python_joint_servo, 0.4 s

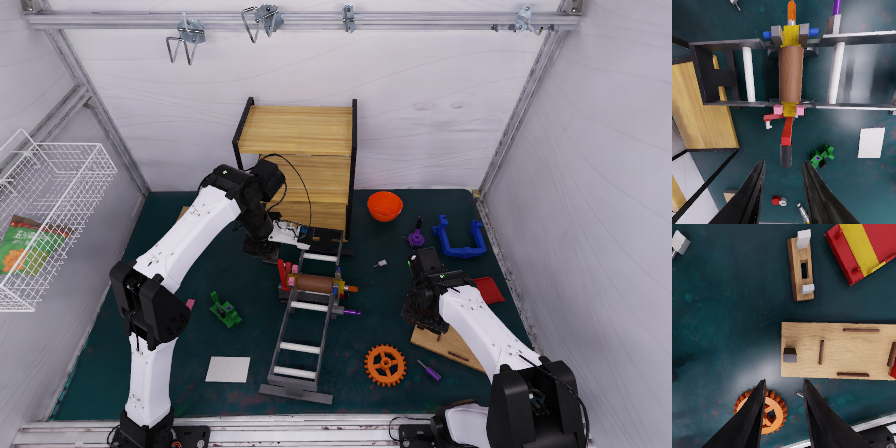R joints 11 74 49 -53 6 34, 245 -276 81, 23 -6 -97, -41 -91 -4, 39. L joints -30 121 129 -89 7 70, 365 76 198, 9 -19 -98, -98 17 -12, 39. Camera -139 -67 873, 66 0 -75, -1 -100 0
right.servo_j([0.187, 1.287, 0.852, -0.917, 0.098, 0.589])
right.gripper.move(0.039)
left.servo_j([-0.519, 2.115, 2.257, -1.547, 0.126, 1.220])
left.gripper.move(0.039)

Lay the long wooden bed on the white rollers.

right.servo_j([0.190, 1.309, 0.839, -0.897, 0.147, 0.598])
right.gripper.move(0.040)
left.gripper.move(0.040)
